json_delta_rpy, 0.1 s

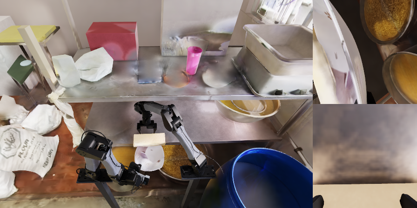R 289 1 33, -30 -1 -96, 0 -100 1, 92. L 60 50 -8, 67 -47 -57, -44 38 -82, 5. Camera -429 -40 1036, 71 -2 -70, -3 -100 0

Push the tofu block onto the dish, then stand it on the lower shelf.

{"left": {"position": {"x": -0.8, "y": 0.1, "z": -0.3}, "grip": 0.00}}
